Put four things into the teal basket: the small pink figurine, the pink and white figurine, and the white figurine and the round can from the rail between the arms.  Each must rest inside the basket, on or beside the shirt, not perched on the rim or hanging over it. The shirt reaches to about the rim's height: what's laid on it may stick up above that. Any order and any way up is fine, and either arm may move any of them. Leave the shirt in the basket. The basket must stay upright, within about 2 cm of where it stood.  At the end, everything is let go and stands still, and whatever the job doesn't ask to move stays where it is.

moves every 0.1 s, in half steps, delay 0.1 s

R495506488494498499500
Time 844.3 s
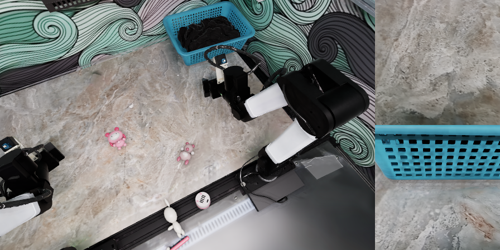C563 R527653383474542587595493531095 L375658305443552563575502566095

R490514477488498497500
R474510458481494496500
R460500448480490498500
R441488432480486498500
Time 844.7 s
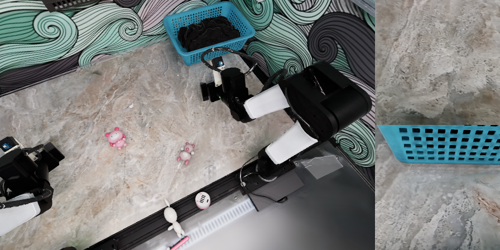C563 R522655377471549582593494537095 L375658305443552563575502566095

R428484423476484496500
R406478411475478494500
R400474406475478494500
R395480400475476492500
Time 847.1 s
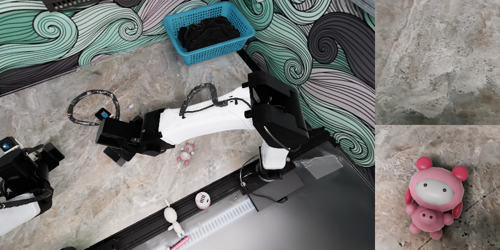C563 R448648315450578537560500580095 L375658305443552563575502566095

hold
hold
hold
R482510504500500502500
R469520509501500506500
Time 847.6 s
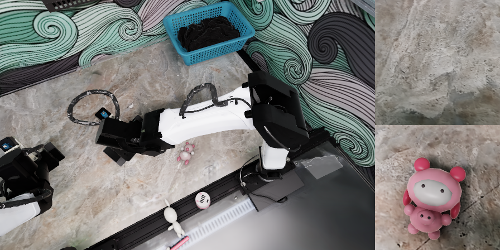C563 R448648315450578538560499580095 L375658305443552563575502566095

R450552521501500506500
R439572532501498506500
R435578537501498506500
R440574542499498506500
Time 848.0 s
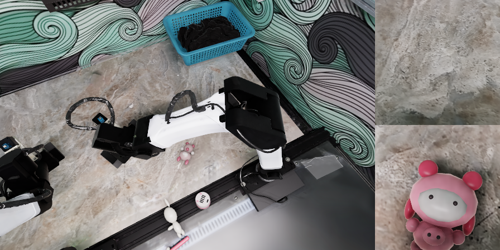C563 R442661318453579539561497580095 L375658305443552563575502566095

R449552535499498508500
R452536527499496508500
R464524518499496508500
R469518515497496506500
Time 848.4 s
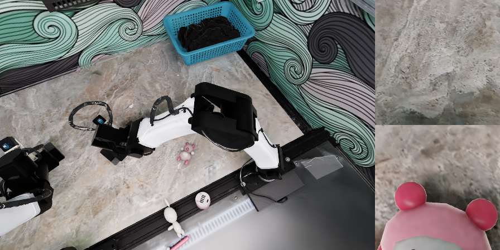C563 R436670323453579540562497579095 L375658305443552563575502566095

R481510510496496504500
R487504507496494504500
R490498503496494504500
R492498501498494504500
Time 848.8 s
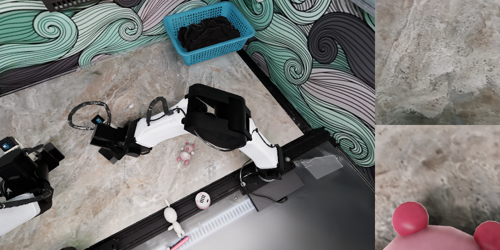C563 R435672324453579539562497579095 L375658305443552563575502566095

R492498501498496504500
R492498501498496504500
R494500501
hold
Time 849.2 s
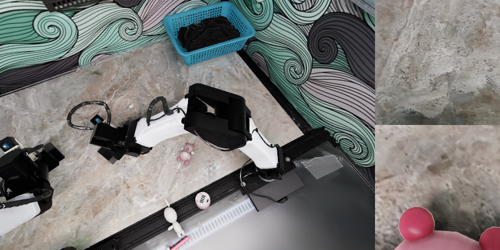C563 R434671324451578539561499579095 L375658305443552563575502566095

hold
R502504500
R504504500
R506504499
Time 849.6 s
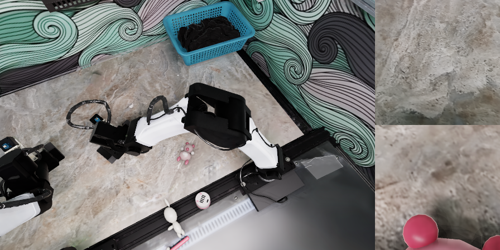C563 R433671324450578538560500580095 L375659305443552563575502566095

R506504499
R506504499
R506504499
R506504499
R504502500
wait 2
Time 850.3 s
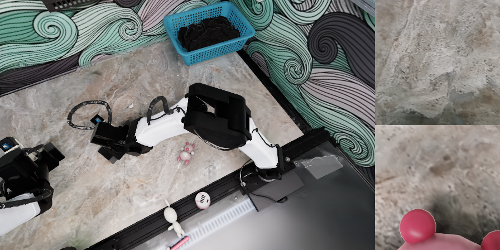C563 R434672324451578538560499580095 L375659305443552563575502566095

hold
R500500500500500500460
R500498500500500500460
R500498502500500500460
R500498500500500500460
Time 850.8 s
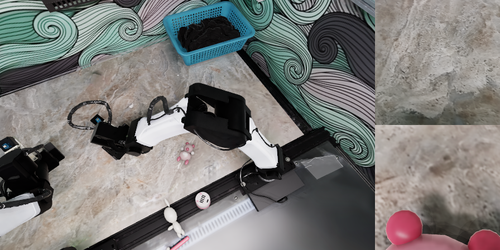C563 R434672324451578538560499580062 L375659305443552563575502566095

R500498500500500500460
R500498500500500500460
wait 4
R504492500500500498490
R510486497
R516470494500500496490
R521456492499500494490
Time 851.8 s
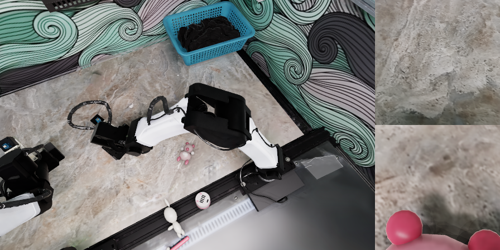C563 R434672324451579538560499580062 L375659305443552563575502566095

R529430493499500494490
R532408497
R546386519500504502490
R563378544498506504490
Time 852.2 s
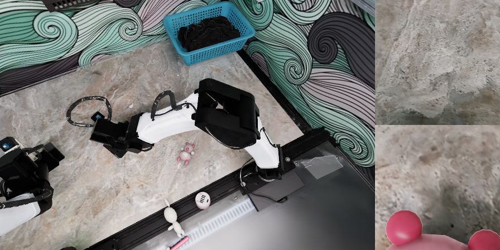C563 R439662323453580538560498580062 L375659305443552563575502566095

R587394582498512502490
R601416606498516500490
R608436614498516498490
R608446612498516496490
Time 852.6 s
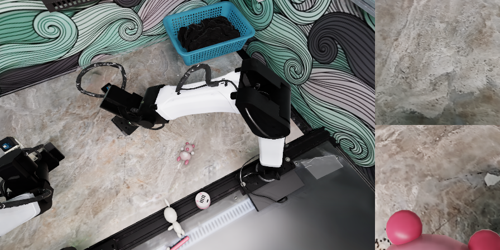C563 R453647341456579542569500572062 L375659305443552563575502566095

R605448608500516498490
R602446608500516500490
R602448610500518502490
R602452612500518502490
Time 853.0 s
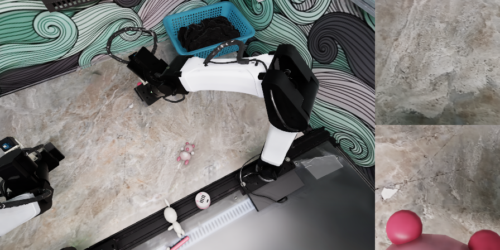C563 R471640362463580548579499562062 L375659305443552563575502566095

R600454612500518504490
R594452615503518506490
R589446620507516507490
R585444626509516509490
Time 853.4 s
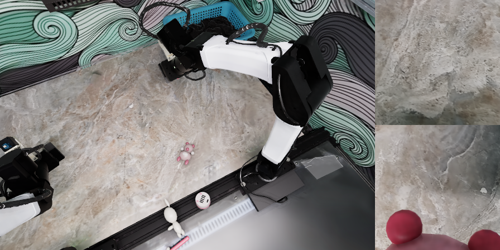C563 R491638382472581552588499548062 L375659305443552563575502566095

R585458628509514507490
R588476630505514506490
R585492628502512502490
R583494628502510502490
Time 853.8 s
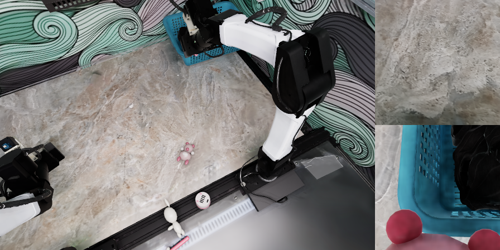C563 R509634404478578558594499535062 L375659305443552563575502566095

R574498635504508504490
R567502640504506504490
R546514640
R530522634502498502490
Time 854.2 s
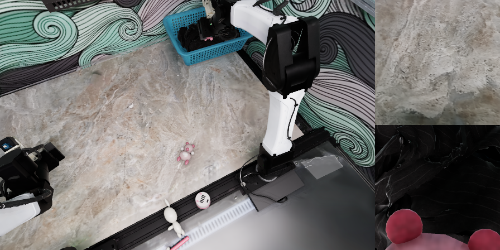C563 R524636428484577561596499527062 L375659305443552563575502566095

R512522613
R502520598502494504490
R500518576502496504490
R501518564504496504490
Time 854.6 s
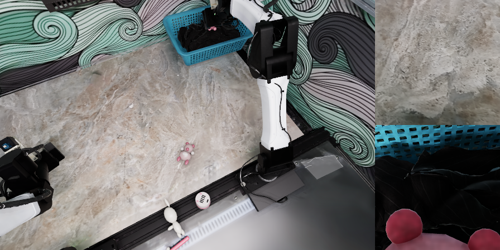C563 R527641446484577562597499526062 L375659305443552563575502566095

R503522550504498504490
R504526542
R503524530
R502520522502498504490
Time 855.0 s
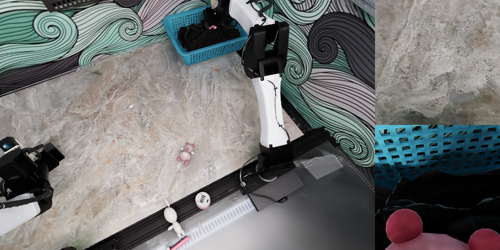C563 R529647452484576562597499525062 L375659305443552563575502566095

R497506514
R495500515
R495500515
R495500515
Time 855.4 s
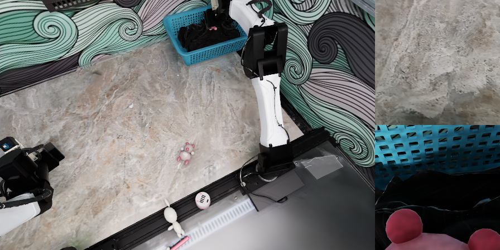C563 R529647453484577562597500525062 L375659305443552563575502566095

R495500513
R495500513
R495500511
R495502507
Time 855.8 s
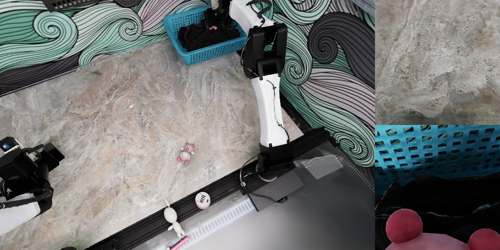C563 R529647454483576563597500525062 L375659305443552563575502566095

R496502502
R496502500
hold
hold
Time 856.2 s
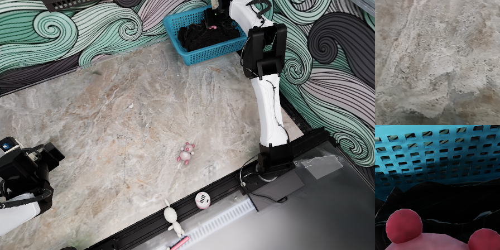C563 R529647454483575564597501526062 L375659305443552563575502566095

hold
R498502498500500498516
R498502498500500498516
R498502498500500498515
hold
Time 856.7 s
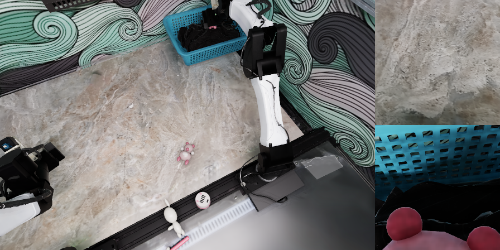C563 R529648454483575563597500526077 L375659305443552563575502566095

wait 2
R501492494
R503486490
R504474483
R504458478
R503438466504500502500
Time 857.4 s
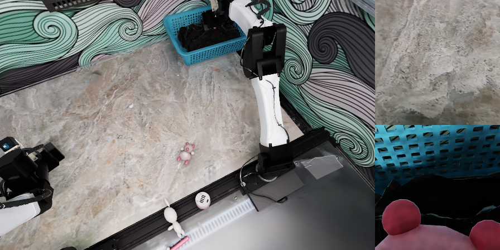C563 R529649454483576563597500526077 L375659305443552563575502566095

R502426456
R498414442508498501500
R494402436514498503500
R489406413512496503500
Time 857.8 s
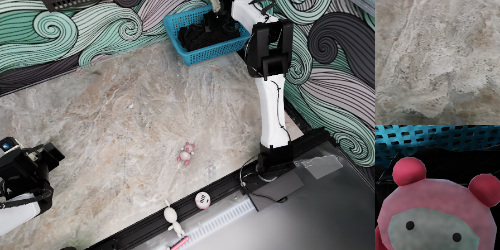C563 R530646445483578560596501526077 L375659305443552563575502566095

R486410403514494503500
R484420379510488499500
R482430361506482495500
R476444342499464488500
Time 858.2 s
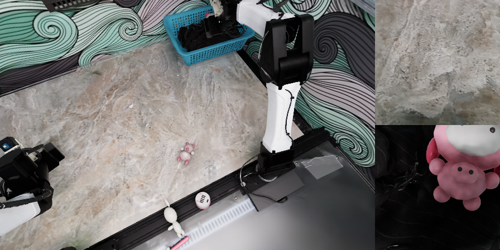C563 R528639425481579559595500532077 L375659305443552563575502566095

R470456328494446482500
R466474321488424477500
R463492311481406472500
R461504311481396472500
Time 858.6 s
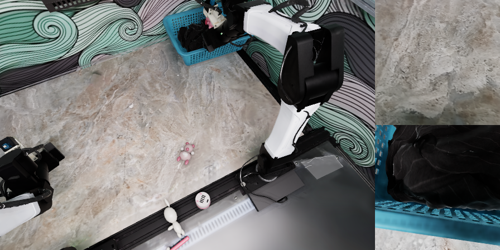C563 R523633401472582550581492559077 L375659305443552563575502566095

R460512309479390472500
R463516313482386478500
R465516317482386482500
R470520320482386486500
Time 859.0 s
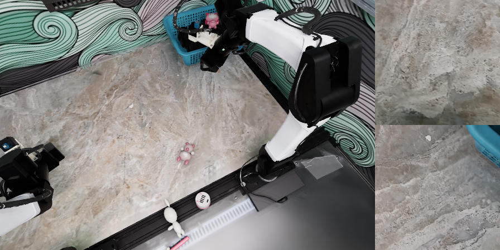C563 R516635378464589527538488592077 L375659305443552563575502566095

R472520322483386488500
R474522326483386492500
R478522327483386496500
R483524333482386498500
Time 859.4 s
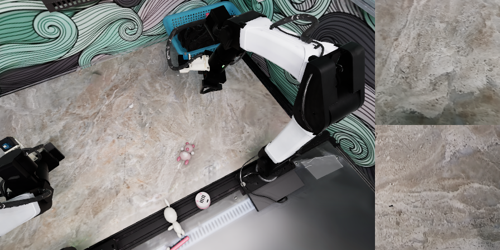C563 R509639356462592502483491598077 L375659305443552563575502566095

R485522335480388500500
R488524340478390502500
R492528344476394500500
R498528360474408499500
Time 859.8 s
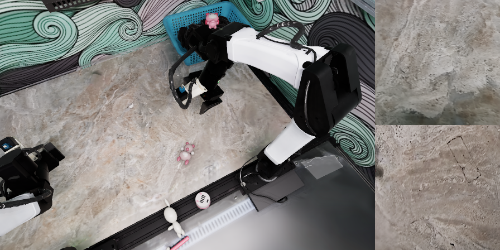C563 R503643337467592480433492574077 L375659305443552563575502566095

R503526375473420495500
R510518398475444492500
R516514418475462490500
R522504439477480490500
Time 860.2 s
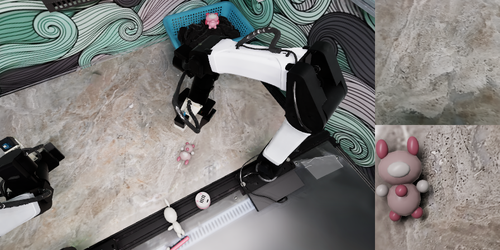C563 R500647325476591467411493546077 L375659305443552563575502566095

R527500451479490490500
R528496457479496490500
R528496457481498488500
R528496457481500488500
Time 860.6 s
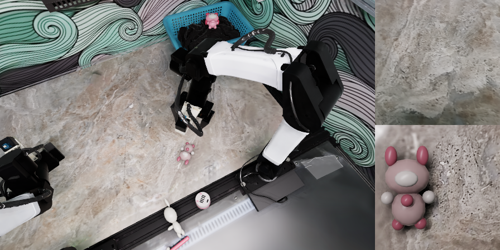C563 R499647324477591466410493542077 L375659305443552563575502566095

R528496459481500488500
R528496463481500488500
R523494471485502489500
R518496478489500493500
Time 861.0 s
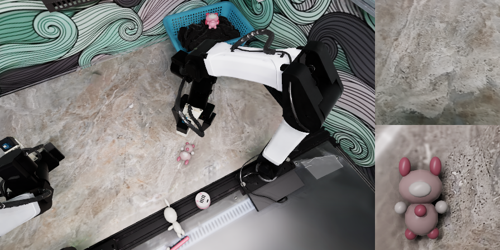C563 R501647320480590460409498542077 L375659305443552563575502566095

R513498487493500495500
R507498493
hold
hold
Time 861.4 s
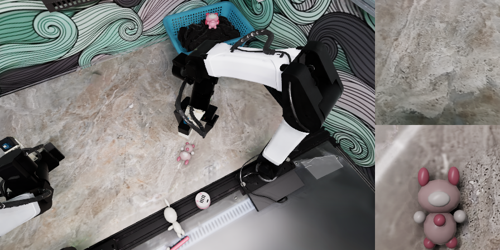C563 R503647318482589457409502542077 L375659305443552563575502566095

hold
R498500504
hold
R498498504
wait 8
R486512505503500506511
R477526506503498512511
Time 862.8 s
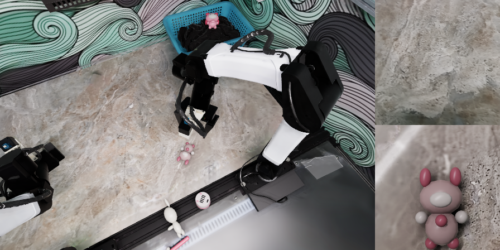C563 R503647318482589457409502542082 L375659305443552563575502566095

R468556503499498514507
R467584495495498515500
R468602481493500509500
R469606473493500507500
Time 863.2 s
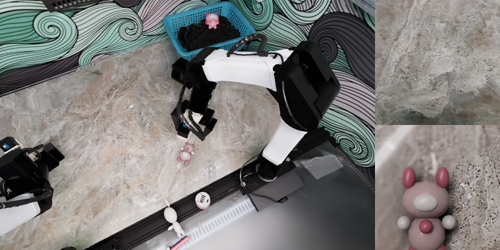C563 R500656317479588457409498541088 L375659305443552563575502566095

R471586469494502505500
R477570470496502502500
R481554474
R487546475496504500500
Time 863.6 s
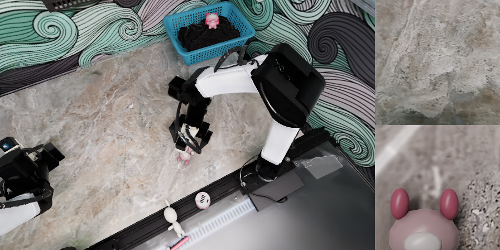C563 R498667312479587455408498539088 L375659305443552563575502566095

R496540478494504497500
R500534480492504497500
R502526484494504497500
R503520486494504497500
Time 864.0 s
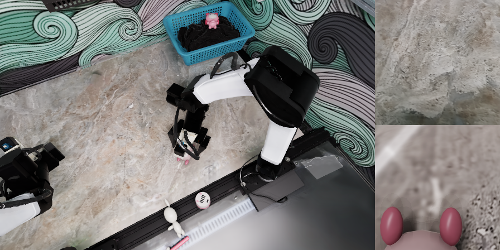C563 R497670310479587455408498539088 L375659305443552563575502566095

R501516488494502497500
R501514490494502497500
R503514490494502497500
R503512492494502497500
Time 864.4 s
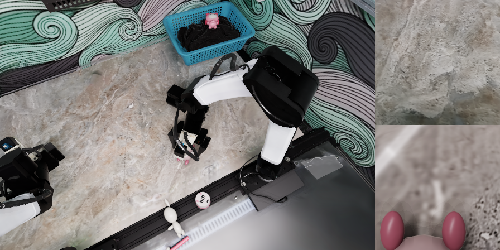C563 R497671310479587454408499539088 L375659305443552563575502566095

R501510492
R503508494
R502504496
hold
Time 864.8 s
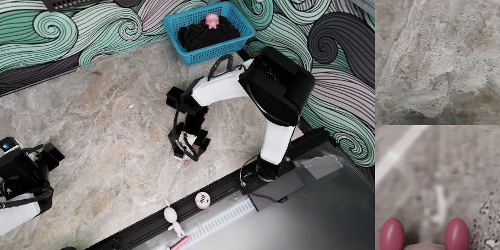C563 R497672309480586453408501540088 L375659305443552563575502566095

hold
hold
R500500500500500500460
R502500500500500500460
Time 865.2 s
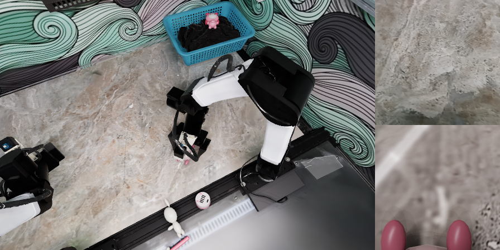C563 R497672309480586453408501540071 L375659305443552563575502566095

R500500500500500500460
R502500500500500500460
R502500500500500500460
R500500500500500500460
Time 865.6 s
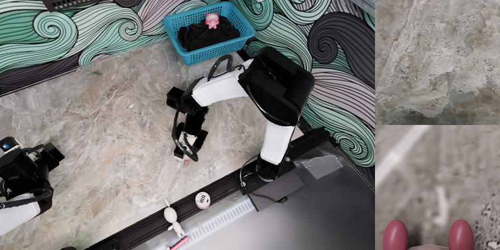C563 R497672309480586452408501540052 L375659305443552563575502566095

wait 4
R506494499
R510486497498500496490
R514474499
R516462498497498494490
R516440502497500494490
R513422511500502496490
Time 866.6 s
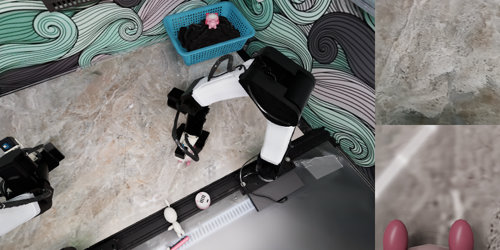C563 R500670307483585450408506540052 L375659305443552563575502566095

R510396539504520496490
R512382561505536493490
R512386601509568493490
R515400629513592491490
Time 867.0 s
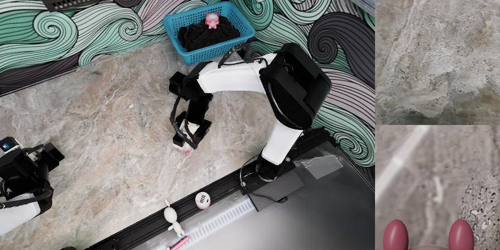C563 R499655317474586455416503554052 L375659305443552563575502566095

R523418646513606489490
R524424656513612489490
R523426667513614491490
R522424677518616494490
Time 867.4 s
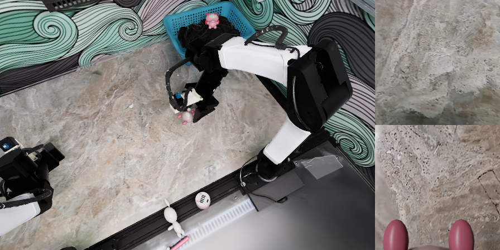C563 R502645339460588476457505590052 L375659305443552563575502566095

R521426689520616500490
R522430695521614504490
R525440703521612508490
R525448707521610510490
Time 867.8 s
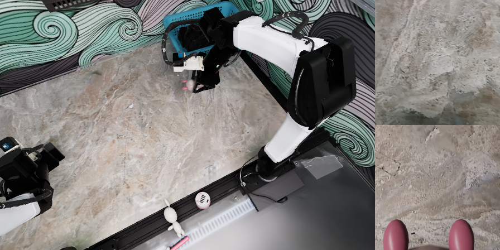C563 R506637365455589505511500599052 L375659305443552563575502566095

R527454708523608512490
R528454712526604515490
R528454712530600519490
R530454714532596521490
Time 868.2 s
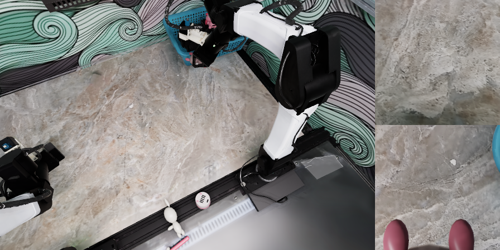C563 R510637392461588528557499582052 L375659305443552563575502566095

R526460710532588521490
R521462709532580521490
R513470702532566519490
R508476692532556517490
